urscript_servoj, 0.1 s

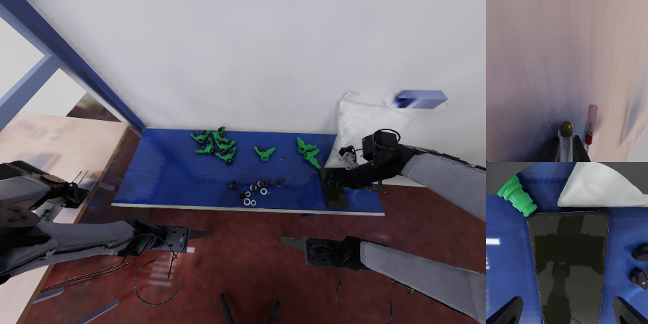R joints -10 82 46 -48 -1 -11, 235 -342 48, 9 1 -100, 3 -100 -1, 91. L joints 65 87 40 -5 -18 -107, 97 661 66, -5 66 -75, 6 75 66, 13. Camera 49 4 562, 44 5 -90, 8 -100 -2
servoj([-0.1720, 1.4311, 0.8026, -0.8448, -0.0129, -0.2000]) # right
rq_move(3) # right
servoj([1.1354, 1.5173, 0.6979, -0.0825, -0.3228, -1.8597]) # left
rq_move(219) # left

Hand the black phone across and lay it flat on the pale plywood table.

servoj([-0.1674, 1.4796, 0.7869, -0.7519, -0.0115, -0.2059]) # right
rq_move(0) # right
servoj([1.1341, 1.5317, 0.6731, -0.0499, -0.3229, -1.8636]) # left
rq_move(255) # left
